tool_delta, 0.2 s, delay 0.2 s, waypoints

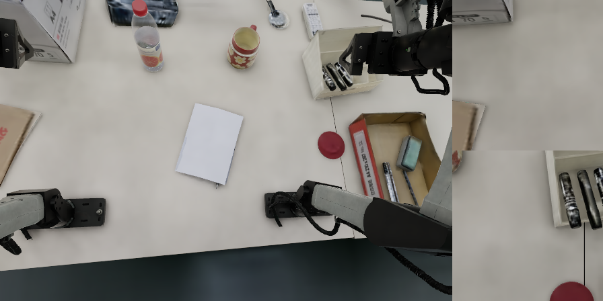R 338 397 291, -3 89 46, 100 -1 7, 94. L -321 412 263, 2 90 43, 100 0 -5, 82. Camera 700, 14 96 23, 99 -14 0

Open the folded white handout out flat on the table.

L475631521497497505471
